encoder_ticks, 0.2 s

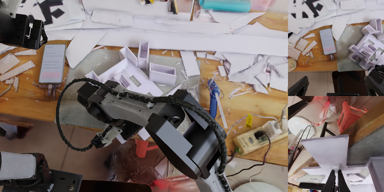R joints 61 118 80 -58 19 -72, 216 26 21, 24 -26 -94, 72 69 -1, 7. L joints 13 78 97 -83 7 12, 282 293 304, 45 -2 -89, -1 -100 2, 93. Camera -83 -58 829, 44 8 -89, 18 -98 0
2744,3393,2954,1383,2269,1232,7,2196,2936,3155,1105,2129,2182,93

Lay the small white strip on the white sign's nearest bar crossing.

2744,3393,2955,1383,2268,1232,22,2196,2936,3155,1105,2129,2182,93
